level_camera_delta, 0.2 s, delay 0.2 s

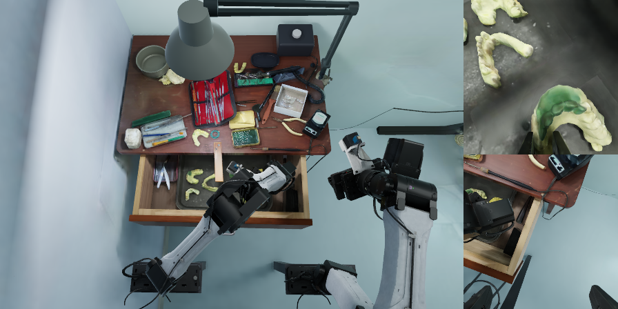R 292 725 193, -14 91 40, 94 0 33, 85. L 16 1035 251, -57 78 26, 50 8 86, 18. Camera 916, -1 94 33, 100 1 0

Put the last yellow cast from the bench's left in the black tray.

R500500500500500500501 L500505511505498499482
